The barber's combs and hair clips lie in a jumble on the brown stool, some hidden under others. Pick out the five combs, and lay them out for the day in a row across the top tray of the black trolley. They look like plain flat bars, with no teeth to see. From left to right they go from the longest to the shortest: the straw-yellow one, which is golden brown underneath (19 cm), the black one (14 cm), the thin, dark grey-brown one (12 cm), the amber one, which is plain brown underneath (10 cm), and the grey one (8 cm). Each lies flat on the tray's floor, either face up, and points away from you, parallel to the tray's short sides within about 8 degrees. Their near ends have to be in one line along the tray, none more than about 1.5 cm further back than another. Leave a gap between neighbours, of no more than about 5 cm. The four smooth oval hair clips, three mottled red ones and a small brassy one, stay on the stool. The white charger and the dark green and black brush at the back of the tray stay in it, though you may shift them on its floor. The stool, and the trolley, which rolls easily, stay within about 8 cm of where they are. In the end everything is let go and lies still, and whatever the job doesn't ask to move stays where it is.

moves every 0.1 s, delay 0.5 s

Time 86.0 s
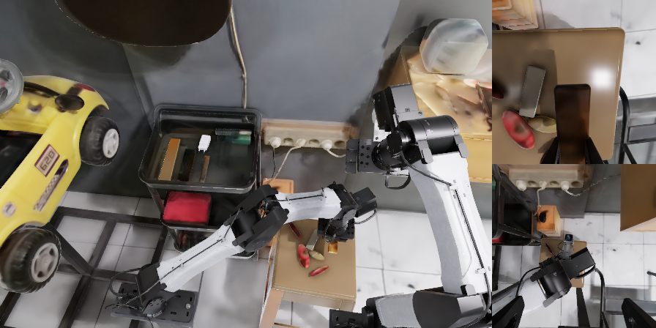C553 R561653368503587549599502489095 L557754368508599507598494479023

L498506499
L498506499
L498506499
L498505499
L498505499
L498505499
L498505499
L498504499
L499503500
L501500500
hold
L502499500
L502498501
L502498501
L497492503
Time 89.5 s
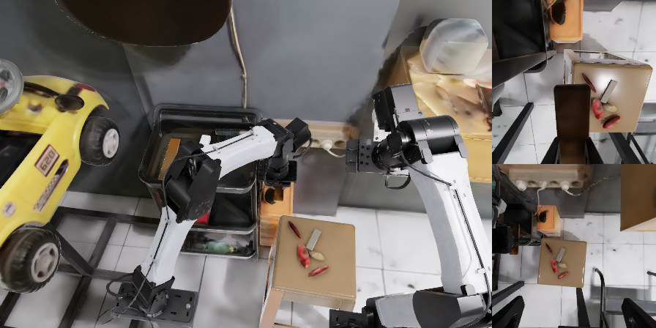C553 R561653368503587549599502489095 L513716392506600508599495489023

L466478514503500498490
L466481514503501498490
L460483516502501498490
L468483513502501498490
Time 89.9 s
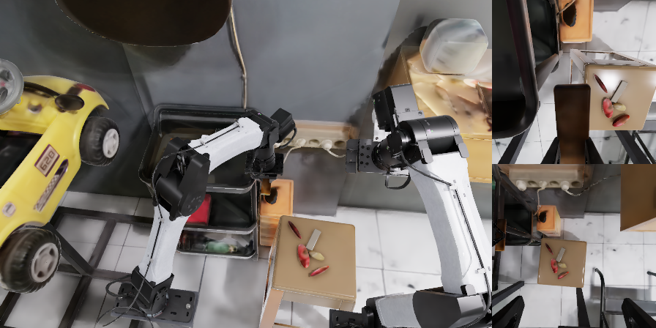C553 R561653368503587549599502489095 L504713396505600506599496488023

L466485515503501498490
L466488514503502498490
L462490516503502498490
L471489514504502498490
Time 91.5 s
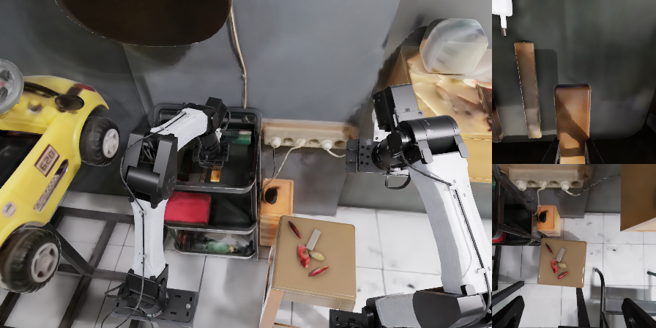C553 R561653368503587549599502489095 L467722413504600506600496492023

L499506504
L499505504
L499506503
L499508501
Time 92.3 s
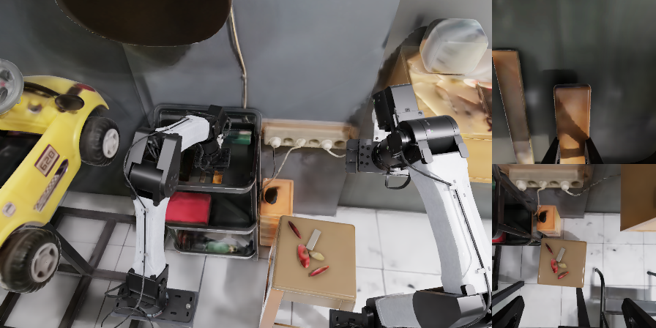C553 R561653368503587549599502489095 L467729414505600508599495491023

L498500501
L498500501
L498499500
L498498501
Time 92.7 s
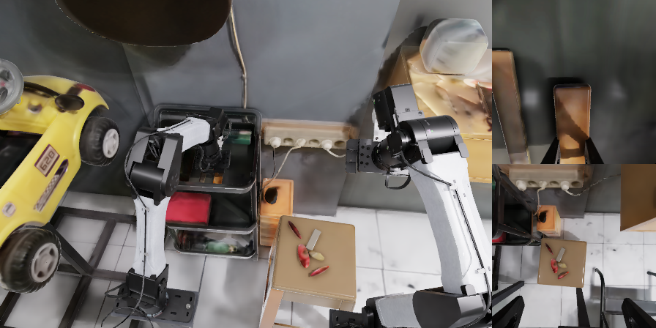C553 R561653368503587549599502489095 L467731414505600508599495491023

L499498501
L499498501
L500498501
L500498500
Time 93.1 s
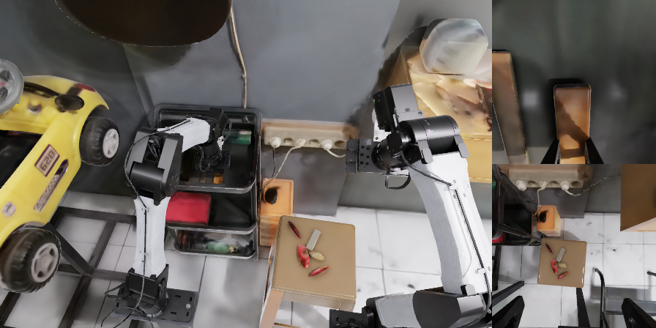C553 R561653368503587549599502489095 L467731414506599508599495491023

L500497500
L500497501
L500498501
L500498500
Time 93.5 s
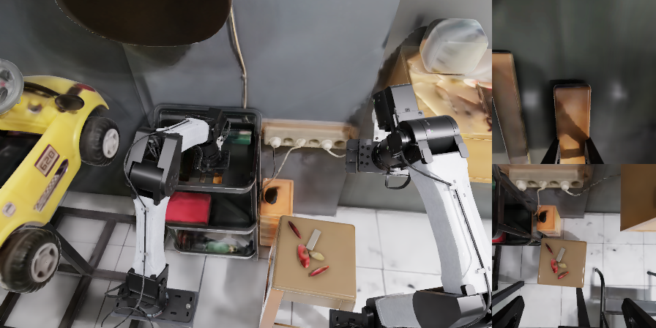C553 R561653368503587549599502489095 L467731414506599508599494491023

L500498500
L500498501
L500498501
L500498500
L500498500
L500498500
L500498500
L500498501
L500498501
L500498500
L500498500500500500516
L500498500500500500516
L500499500500500500513
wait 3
L500492500
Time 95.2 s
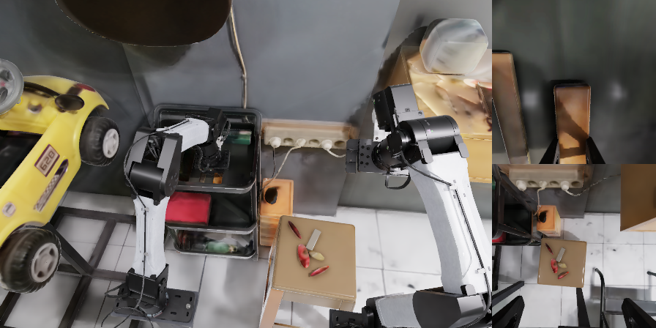C553 R561653368503587549599502489095 L467731414507599508599494490031

L500484500
L502465500
L505448500
L520439492501501500500
L533440482500502501500
L541461473497504502500
L544481468495505503500
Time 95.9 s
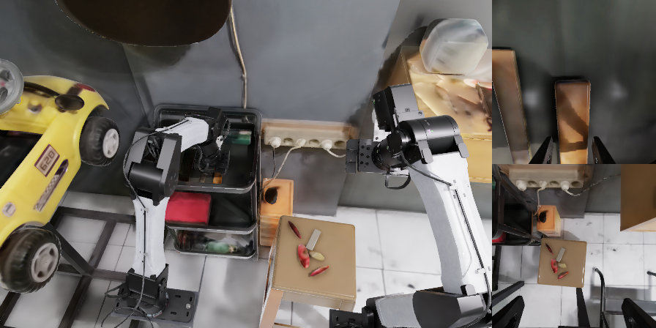C553 R561653368503587549599502489095 L467729414506600508599494490038

L538495470494504504500
L525499479496501504500
L526500484498502503500
L531504485498503503500
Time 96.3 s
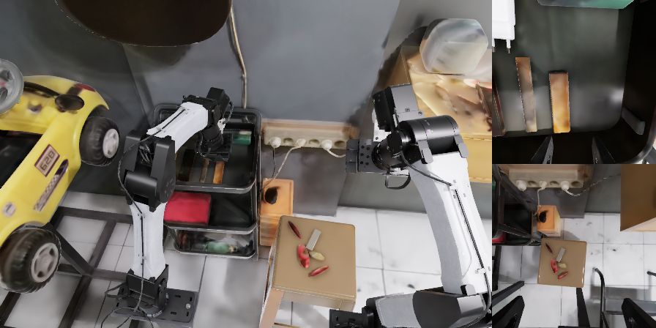C553 R561653368503587549599502489095 L473710414509599513599493489038

L538505482499504503500
L533507486498503503500
L532516485497503504500
L531522486497503505500
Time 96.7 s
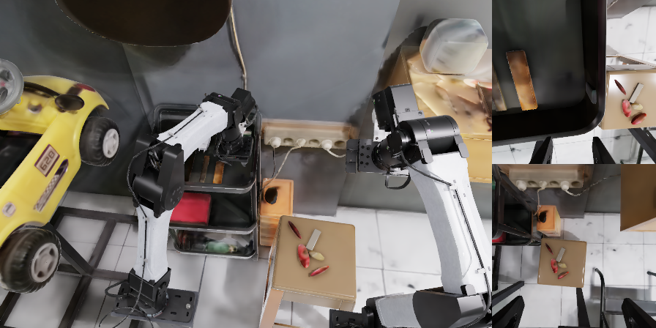C553 R561653368503587549599502489095 L486706405508599508598494482038

L535525483497504505500
L530522486497504505500
L531524487498504504505
L530528488498503504505
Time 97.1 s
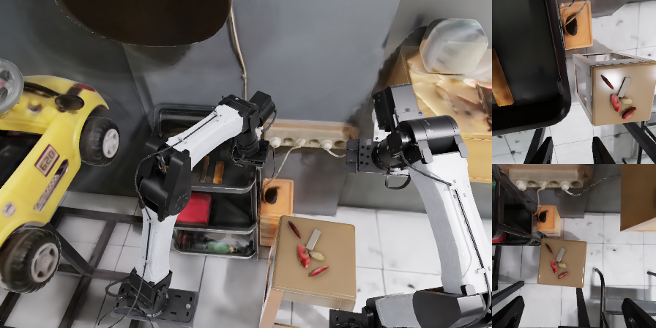C553 R561653368503587549599502489095 L497703400509599509597493476038

L533533486498504504500
L529531488499504504500
L530533489500504504500
L531534491500504503500
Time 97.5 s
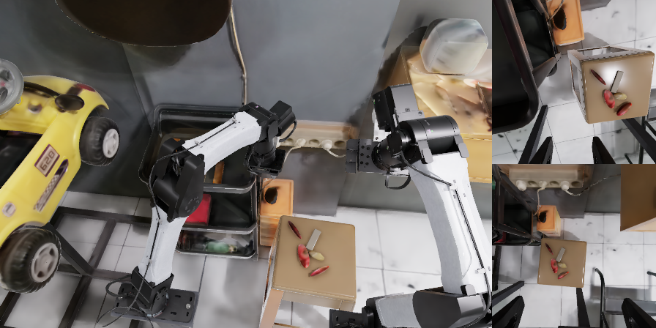C553 R561653368503587549599502489095 L507707395508599507596495471039

L534539492500504503500
L528536493500504503500
L526539492500504503500
L526540492501504503500
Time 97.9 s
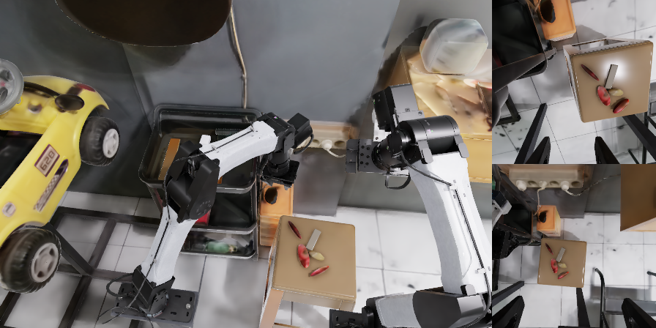C553 R561653368503587549599502489095 L515713389505600504594497466042

L530544491501505502500
L526540492501505502500
L524543491500505502500
L524544493501505502500
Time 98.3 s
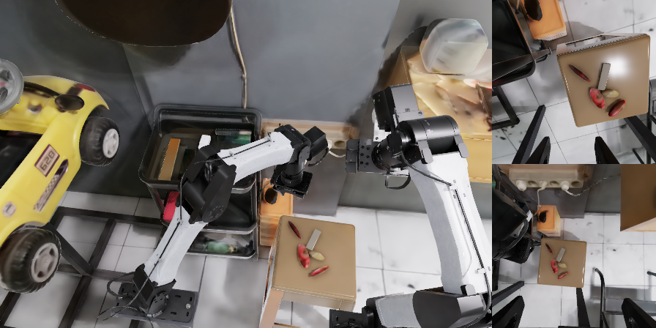C553 R561653368503587549599502489095 L524720386504600503592498461042

L526547493501505502500
L522544492500505503500
L519542491500504503500
L516537493500502502500
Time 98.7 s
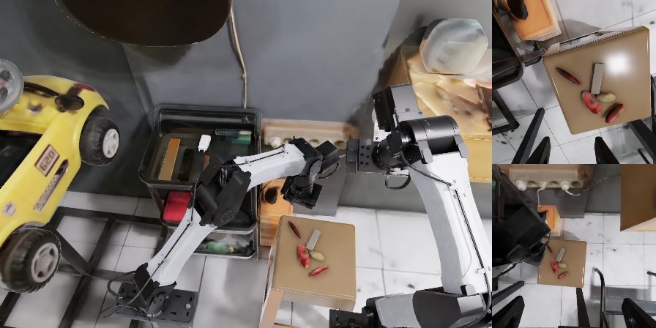C553 R561653368503587549599502489095 L531729382503600503590499456042

L514534494
L512533494501501502500
L510531494
L508528495
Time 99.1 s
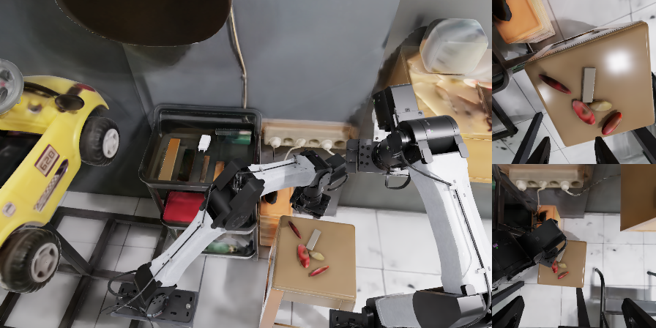C553 R561653368503587549599502489095 L537739380502600502588499452042

L506526495
L505525496
L505526496
L505527495
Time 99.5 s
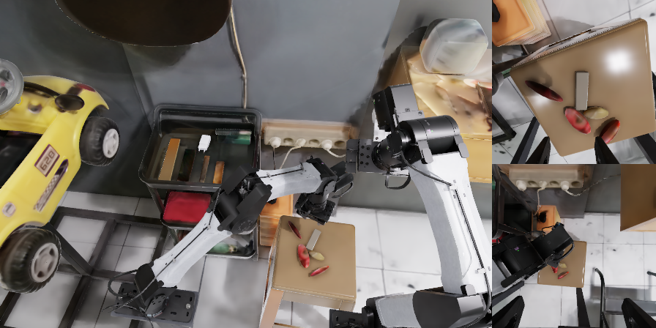C553 R561653368503587549599502489095 L541745379502600502587499450042

L505527494500501503500
L503525495500501503500
L502522496
L500520496500500503500
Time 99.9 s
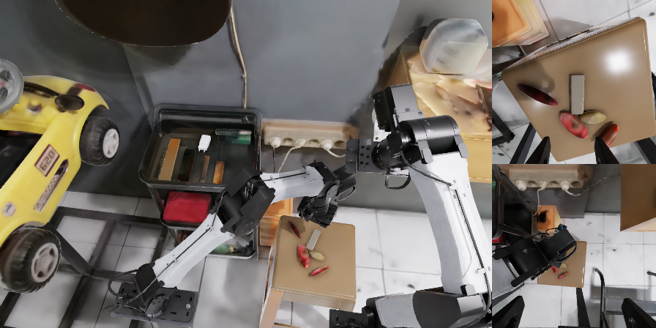C553 R561653368503587549599502489095 L543747378503600503587499450042

L500519496
L500519497
L500519496500500503500
L499517496
